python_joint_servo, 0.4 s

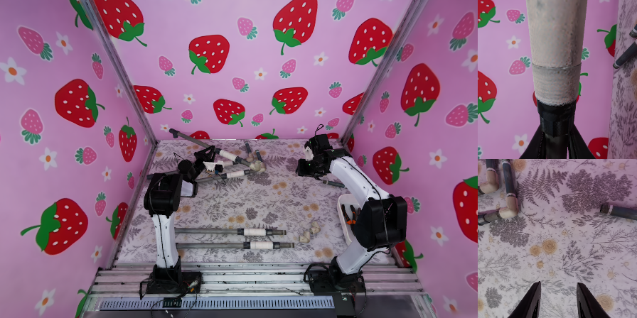R joints 9 96 82 -51 -6 13, 401 -224 158, 42 18 -89, -1 -98 -20, 38. L joints -4 125 59 76 31 78, 538 180 167, 81 -57 13, 4 -17 -98, 22. Camera -133 45 894, 64 1 -77, -1 -100 -2
right.servo_j([0.160, 1.676, 1.440, -0.895, -0.112, 0.218])
right.gripper.move(0.038)
left.servo_j([-0.076, 2.181, 1.038, 1.334, 0.537, 1.368])
left.gripper.move(0.022)

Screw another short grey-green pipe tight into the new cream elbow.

right.servo_j([0.085, 1.812, 1.562, -0.960, -0.100, 0.509])
left.gripper.move(0.000)
